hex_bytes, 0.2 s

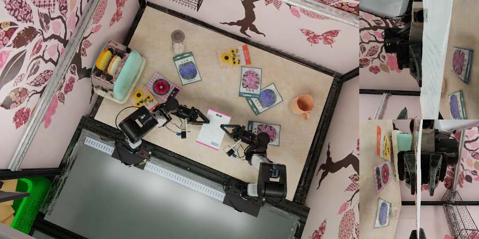R 201 1262 170, -91 2 41, -1 -100 3, 3. L 122 1257 193, 92 0 -39, -2 100 -3, 24. Camera 1421, 0 99 16, 100 0 0

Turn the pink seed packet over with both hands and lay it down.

8088007FE7F77FD7F6FFF8058037F37F58027FAB8B
